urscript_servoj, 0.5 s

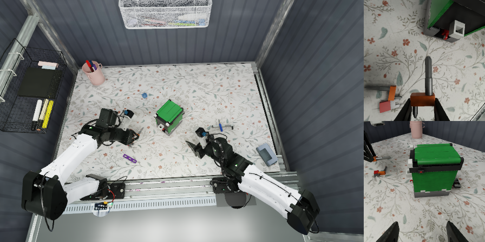R joints 45 30 10 0 0 0, 193 -118 131, 67 65 -35, 70 -72 0, 58. L joints -19 68 42 -37 23 2, 231 153 102, 26 -51 -82, -51 -80 33, 27. Camera -146 -48 965, 46 -3 -89, -5 -100 0
servoj([0.7825, 0.5281, 0.1668, -0.0017, 0.0051, -0.0036]) # right
rq_move(98) # right
servoj([-0.3312, 1.1804, 0.7250, -0.6493, 0.3946, 0.0366]) # left
rq_move(183) # left

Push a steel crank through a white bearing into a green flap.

rq_move(97) # right
servoj([-0.4180, 1.3044, 0.8469, -0.6451, 0.6642, -0.1161]) # left
rq_move(209) # left
